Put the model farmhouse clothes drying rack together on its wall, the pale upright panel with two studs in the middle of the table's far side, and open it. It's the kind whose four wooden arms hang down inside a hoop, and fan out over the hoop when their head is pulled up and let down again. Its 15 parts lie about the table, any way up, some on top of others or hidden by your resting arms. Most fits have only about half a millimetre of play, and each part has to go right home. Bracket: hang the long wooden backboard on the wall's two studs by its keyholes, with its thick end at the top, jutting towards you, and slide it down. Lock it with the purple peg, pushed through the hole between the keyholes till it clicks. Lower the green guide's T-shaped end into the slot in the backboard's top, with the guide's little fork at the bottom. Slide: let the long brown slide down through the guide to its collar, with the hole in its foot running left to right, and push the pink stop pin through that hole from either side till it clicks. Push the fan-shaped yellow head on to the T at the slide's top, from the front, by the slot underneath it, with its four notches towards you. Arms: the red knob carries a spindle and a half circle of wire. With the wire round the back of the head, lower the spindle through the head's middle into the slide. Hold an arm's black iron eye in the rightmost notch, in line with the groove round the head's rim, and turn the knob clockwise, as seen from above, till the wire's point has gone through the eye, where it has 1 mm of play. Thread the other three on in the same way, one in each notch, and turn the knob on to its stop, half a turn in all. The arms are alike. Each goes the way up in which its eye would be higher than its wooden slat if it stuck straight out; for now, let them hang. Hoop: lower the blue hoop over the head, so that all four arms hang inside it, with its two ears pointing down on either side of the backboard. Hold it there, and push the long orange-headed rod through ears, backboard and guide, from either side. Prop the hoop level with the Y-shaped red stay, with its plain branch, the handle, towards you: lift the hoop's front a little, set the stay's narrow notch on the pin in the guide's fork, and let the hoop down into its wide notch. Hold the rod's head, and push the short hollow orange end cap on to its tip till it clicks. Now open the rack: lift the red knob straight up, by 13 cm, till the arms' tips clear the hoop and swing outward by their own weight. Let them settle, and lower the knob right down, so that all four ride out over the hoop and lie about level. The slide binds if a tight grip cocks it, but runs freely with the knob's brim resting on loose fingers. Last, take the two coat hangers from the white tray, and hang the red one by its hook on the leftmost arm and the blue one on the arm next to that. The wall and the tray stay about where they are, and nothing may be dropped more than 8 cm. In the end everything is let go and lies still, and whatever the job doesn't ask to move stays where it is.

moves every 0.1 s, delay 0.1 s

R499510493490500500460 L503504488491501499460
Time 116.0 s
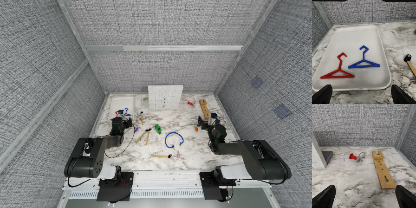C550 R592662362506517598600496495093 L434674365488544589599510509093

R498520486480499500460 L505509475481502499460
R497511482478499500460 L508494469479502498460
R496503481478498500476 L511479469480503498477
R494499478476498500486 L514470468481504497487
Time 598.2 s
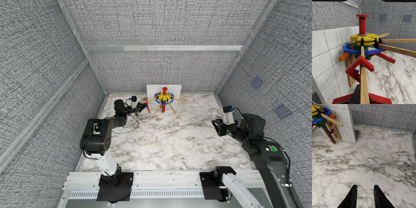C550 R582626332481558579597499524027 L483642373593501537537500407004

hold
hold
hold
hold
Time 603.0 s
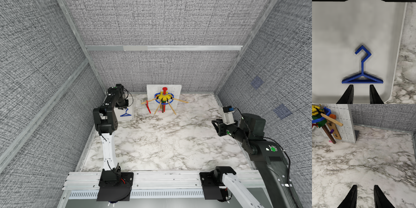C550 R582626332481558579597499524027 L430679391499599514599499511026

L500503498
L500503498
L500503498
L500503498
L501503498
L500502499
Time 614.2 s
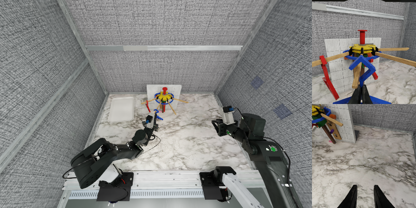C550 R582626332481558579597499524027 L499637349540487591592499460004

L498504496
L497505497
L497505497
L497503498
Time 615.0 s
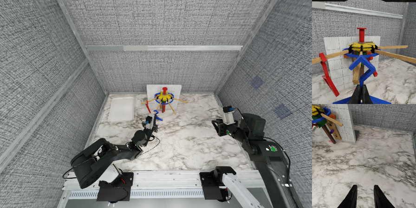C550 R582626332481558579597499524027 L498638349541487590591500459004

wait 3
L498502501
L495503502500502501497
L495506503
L496507504
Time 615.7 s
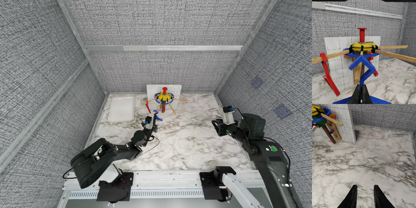C550 R582626332481558579597499524027 L497639349541487590591500459004

L501506504
L503508506
L505510508
L506508510
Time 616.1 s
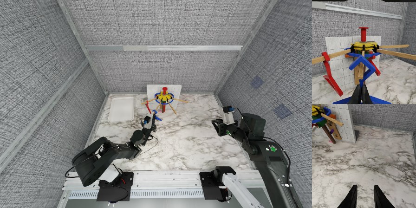C550 R582626332481558579597499524027 L497640350542487590591500458004

L506505510
L507503511
L506500509
L505499507
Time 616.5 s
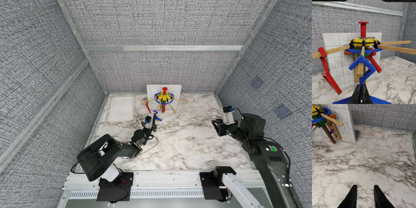C550 R582626332481558579597499524027 L497643351542488590590500457004

L503498506
L503498506
L503499505
L503500504
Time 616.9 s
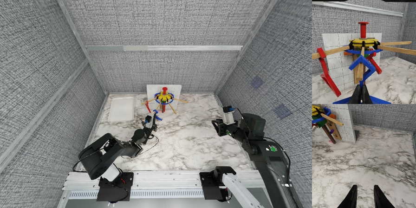C550 R582626332481558579597499524027 L498642352542488590590500457004

L502500502
hold
hold
hold
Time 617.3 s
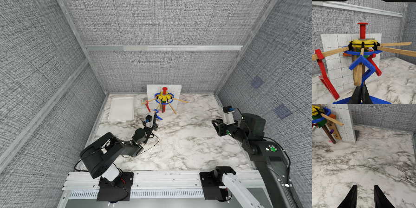C550 R582626332481558579597499524027 L499642353543487590590500457004

hold
L500501500500500500518
L500501500500500500518
L500501500500500500513
hold
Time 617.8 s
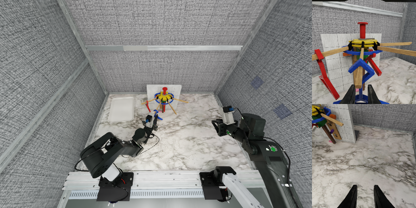C550 R582626332481558579597499524027 L499642353543487590590500457021

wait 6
L492502487499498500500
L484502473499497501500
L477503457
L475499448500499500500
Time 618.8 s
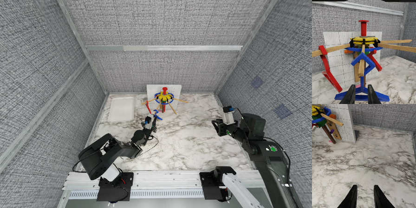C550 R582626332481558579597499524027 L496643349542488590591500458021

L480498457
L484502468500499501500
L490507483499498502500
L494512492498498504500
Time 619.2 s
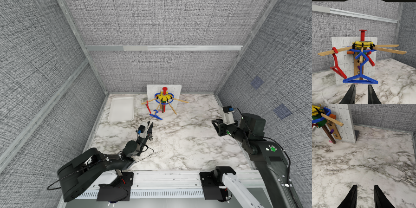C550 R582626332481558579597499524027 L491640335543484589590497456021

L496510496498498504500
L497508497498499504500
L498508496498499504500
L498508496498499504500
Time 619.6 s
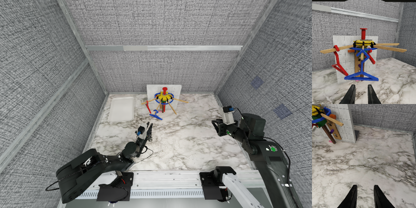C550 R582626332481558579597499524027 L490641335542485589590497457021

L498507497499500503500
L498506499
L499503499
hold
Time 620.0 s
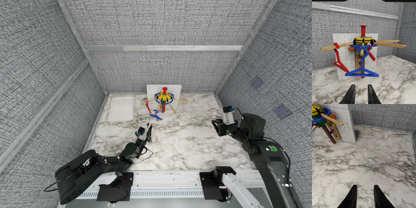C550 R582626332481558579597499524027 L490642334543487590590499457021

hold
hold
hold
hold
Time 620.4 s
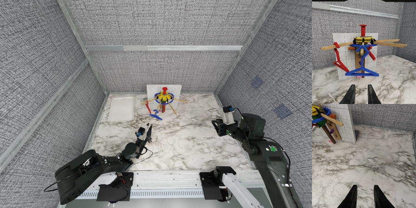C550 R582626332481558579597499524027 L490643334543487590590500457021

hold
hold
hold
hold
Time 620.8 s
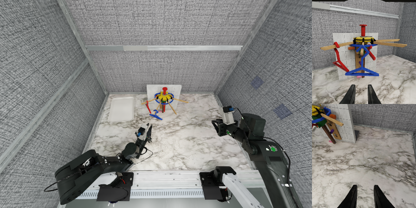C550 R582626332481558579597499524027 L490643334543487590590500457021

hold
hold
hold
hold
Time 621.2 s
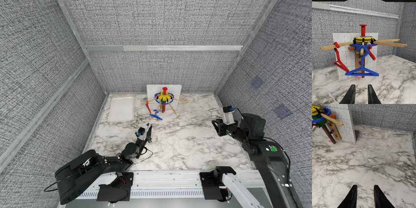C550 R582626332481558579597499524027 L490643334543487590590500457021

done
